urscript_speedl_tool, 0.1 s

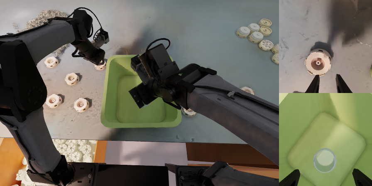R 16 448 232, -31 87 39, 80 1 60, 92. L -198 516 423, 13 96 26, 87 2 -49, 31. Camera 578, -1 90 43, 100 1 0

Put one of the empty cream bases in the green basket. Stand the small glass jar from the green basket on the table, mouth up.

speedl(in_tool([-0.041, 0.003, 0.076, 0.01, -0.25, 0.00]), a=5) # right
rq_move(0) # right
speedl(in_tool([-0.009, 0.001, 0.019, 0.01, -0.02, -0.02]), a=5) # left
rq_move(172) # left
